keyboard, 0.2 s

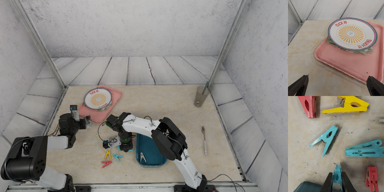R -104 839 363, -4 99 -14, -23 12 97, 17. L -387 786 540, -6 45 89, 100 2 5, 93. Camera 875, 0 74 67, 100 0 0

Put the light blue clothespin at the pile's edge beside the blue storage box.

R> d1 x17
